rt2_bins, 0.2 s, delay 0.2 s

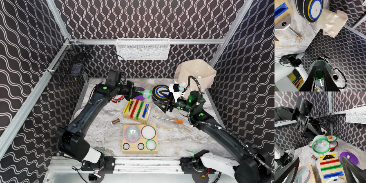R 276 -57 321, 39 92 -2, 91 -39 -17, 90. L 318 41 319, 24 -86 -45, 60 -23 77, 16. Camera -130 56 870, 63 1 -77, 1 -100 -1

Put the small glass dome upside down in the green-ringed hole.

0 128 128 128 128 128 128 0 128 128 128 128 128 128 255
